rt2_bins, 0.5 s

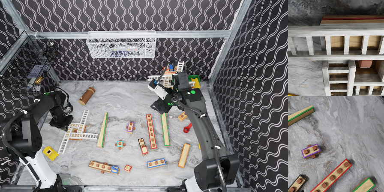R 360 -159 280, 41 56 -72, 82 -58 2, 70. L 317 349 74, -16 1 -99, -5 -100 0, 0. Camera -101 -108 914, 62 1 -79, 1 -100 -1

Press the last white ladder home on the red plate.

0 128 128 128 128 128 128 67 128 129 117 128 128 128 255
